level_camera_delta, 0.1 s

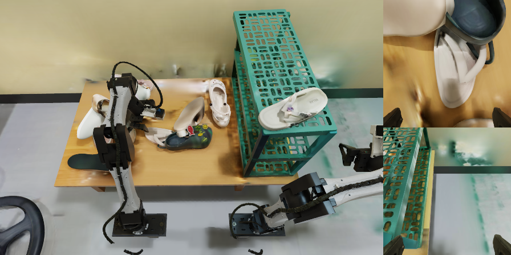R 510 677 311, 0 55 84, 100 -1 0, 93. L -203 857 527, 35 94 -3, -28 8 -96, 93. Camera 981, -2 87 50, 100 2 0

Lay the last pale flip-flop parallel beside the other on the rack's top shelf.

R500500500500500500501 L491519493492501506501
